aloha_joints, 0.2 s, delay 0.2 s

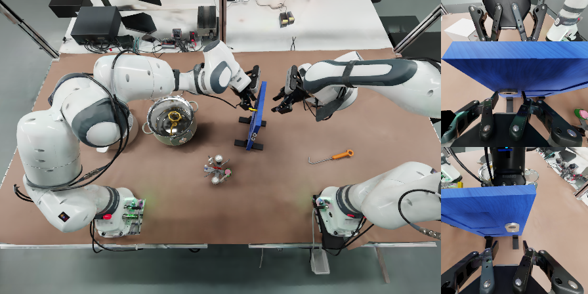R joints 35 -9 -7 -147 53 151 -92, 426 -231 218, 11 53 -84, 98 -21 -1, 58. L joints -41 39 -13 -86 -32 141 75, 444 -134 191, -15 -55 -82, -97 22 2, 57. Camera -51 22 935, 35 1 -94, 0 -100 -1
[-0.718, 0.676, -0.226, -1.506, -0.557, 2.469, 1.305, 0.66, 0.618, -0.151, -0.120, -2.560, 0.924, 2.634, -1.606, 0.68]

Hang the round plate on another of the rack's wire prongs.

[-0.736, 0.677, -0.215, -1.508, -0.509, 2.490, 1.263, 0.67, 0.618, -0.151, -0.120, -2.560, 0.924, 2.633, -1.606, 0.68]
